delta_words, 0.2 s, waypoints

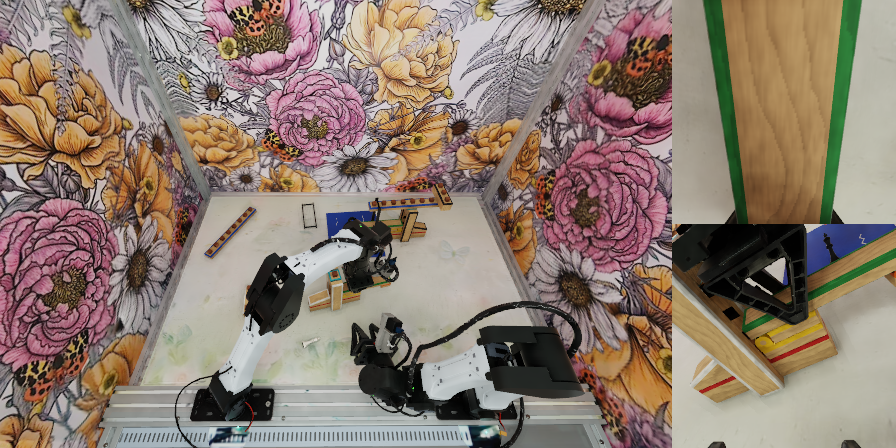R 82 787 291, -31 27 91, 86 48 15, 54. L 65 792 421, 0 100 1, 25 1 -97, 31. Camera 866, 1 77 64, 100 -1 0

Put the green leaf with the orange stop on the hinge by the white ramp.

R right 0 close 1 L right 0 open 24
